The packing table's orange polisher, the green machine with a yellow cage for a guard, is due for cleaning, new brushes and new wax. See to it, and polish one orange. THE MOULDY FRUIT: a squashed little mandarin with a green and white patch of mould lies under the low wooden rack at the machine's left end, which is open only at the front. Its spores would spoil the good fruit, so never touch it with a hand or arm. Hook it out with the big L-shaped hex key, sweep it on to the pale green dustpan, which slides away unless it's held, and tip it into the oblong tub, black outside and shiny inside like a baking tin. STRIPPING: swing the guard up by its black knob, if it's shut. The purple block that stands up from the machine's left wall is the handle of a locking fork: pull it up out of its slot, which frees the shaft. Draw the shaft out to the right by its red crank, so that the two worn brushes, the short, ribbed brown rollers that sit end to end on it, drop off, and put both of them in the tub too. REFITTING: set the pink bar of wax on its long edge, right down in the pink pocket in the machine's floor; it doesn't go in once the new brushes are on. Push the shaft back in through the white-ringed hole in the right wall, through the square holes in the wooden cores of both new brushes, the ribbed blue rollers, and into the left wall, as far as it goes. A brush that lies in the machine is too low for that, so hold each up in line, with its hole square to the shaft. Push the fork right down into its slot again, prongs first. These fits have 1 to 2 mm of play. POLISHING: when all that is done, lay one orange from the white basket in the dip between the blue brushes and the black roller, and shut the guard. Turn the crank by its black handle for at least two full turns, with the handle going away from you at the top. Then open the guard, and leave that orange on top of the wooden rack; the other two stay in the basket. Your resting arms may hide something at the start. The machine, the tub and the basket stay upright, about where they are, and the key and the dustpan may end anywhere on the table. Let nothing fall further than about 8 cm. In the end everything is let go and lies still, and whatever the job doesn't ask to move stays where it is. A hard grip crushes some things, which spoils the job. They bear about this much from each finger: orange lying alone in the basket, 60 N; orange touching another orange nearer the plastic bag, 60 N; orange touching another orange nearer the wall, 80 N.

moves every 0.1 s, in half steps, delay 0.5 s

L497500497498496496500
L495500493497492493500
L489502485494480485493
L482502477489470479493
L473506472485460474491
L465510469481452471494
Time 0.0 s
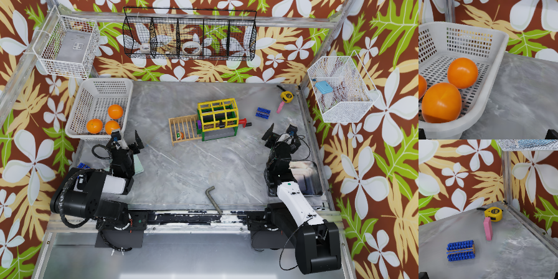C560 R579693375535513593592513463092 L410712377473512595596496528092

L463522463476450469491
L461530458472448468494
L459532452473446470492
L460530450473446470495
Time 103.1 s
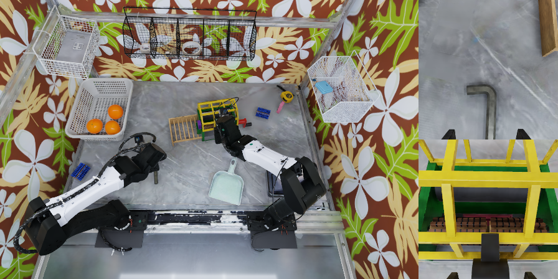C560 R517712387485564575598498521048 L439714348488579560598500519045

R491484519505500507500
R491484519505500507500
R490484517505500507500
R490484517505500507500
R490484517505500507500
R490484517505500507500
R490484517505500507500
R492486516504500505500
R494492511
R498498505
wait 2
R501500502501500502495
R501500502500500500495
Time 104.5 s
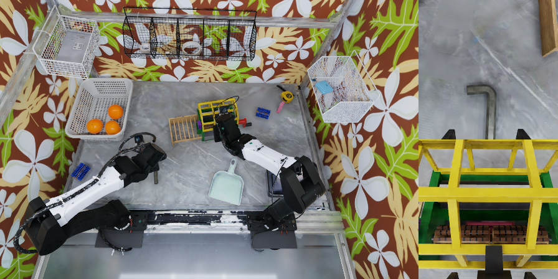C560 R515710389484563576598499521048 L439714348488579560598500519045

R500502500500500500494
R500502500500500500494
R500502500500500500494
R500502500498500501494
R500504500498500501494
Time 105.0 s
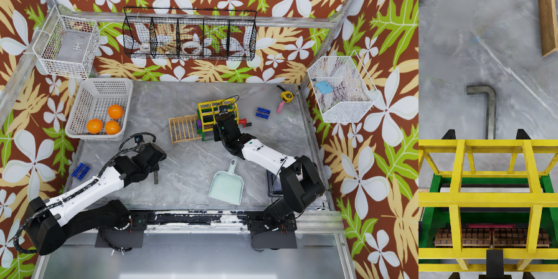C560 R515710389484562577598500521044 L439714348488579560598500519045

R502504499498500501494
R502502499500500500494
R502502499500500500494
R502502499499500498494
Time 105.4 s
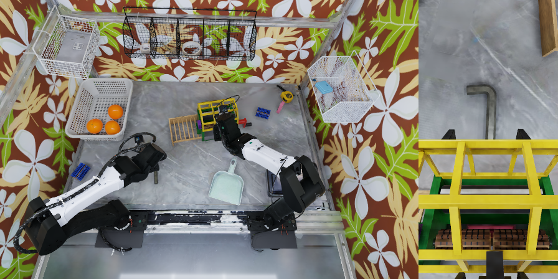C560 R515710389483562577598500521035 L439714348488579560598500519045

R501502497500500500494
R499504498500498500494
R498502496500498500494
R497502497500498500495
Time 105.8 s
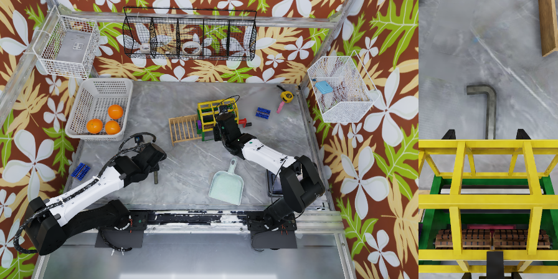C560 R515710389483562577598500521027 L439714348488579560598500519045

R496488500498498501495
R495474504497498499507
R494452511
R492432518
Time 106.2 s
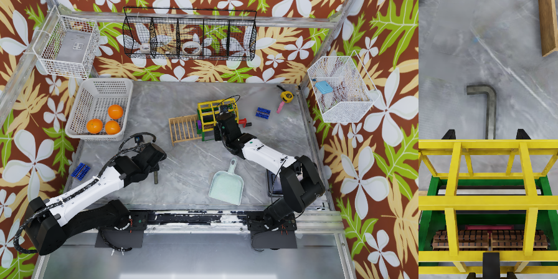C560 R516710389484562577598500521022 L439714348488579560598500519045

R490420528501498502500
R490408539
R488404550507500501500
R486412556507500501500
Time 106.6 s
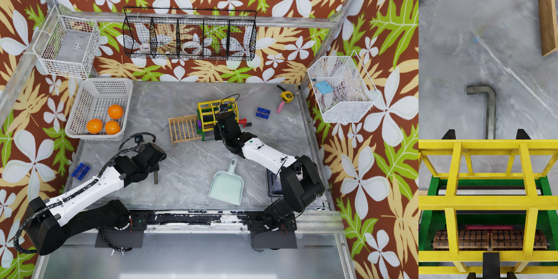C560 R516709390484564575598500521022 L439714348488579560598500519045

R484426556
R484432561
R482438566505500502500
R482444570
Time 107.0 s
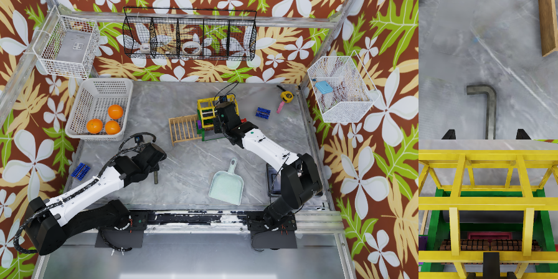C560 R515699395484567573598500521022 L439714348488579560598500519045

R481452573
R480462571503500501500
R481470573
R481478575
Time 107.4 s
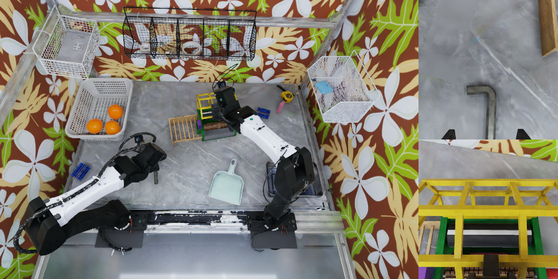C560 R513691404484568572598500521022 L439714348488579560598500519045

R483490568500500500500
R484496561
R486502549
R490506539
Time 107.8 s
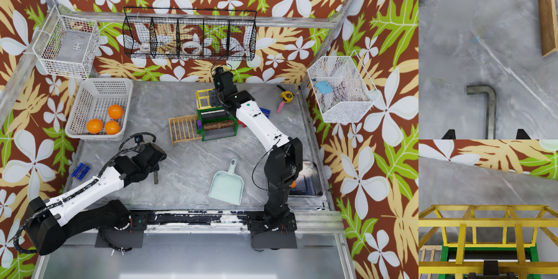C560 R510685416485568572598500521023 L439714348488579560598500519045

R491508532
R491510530
R492512527
R491512525
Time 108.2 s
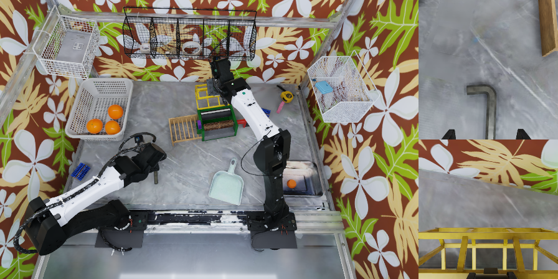C560 R508684426484568572598500521022 L439714348488579560598500519045

R493512520
R493512520
R493514520497500499500
R492512518
